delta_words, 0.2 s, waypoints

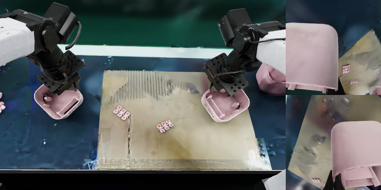R 223 623 424, -14 98 17, 54 22 -81, 3. L -153 625 415, 20 97 10, 68 -21 70, 3. Camera 733, 4 84 53, 100 -5 0

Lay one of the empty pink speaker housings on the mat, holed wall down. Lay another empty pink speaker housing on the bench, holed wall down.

R left 4 up 10 away 14 tipaway 18 ccw 12 tipright 9 close 3 L left 4 up 10 away 18 tipaway 19 cw 11 tipleft 8 close 3
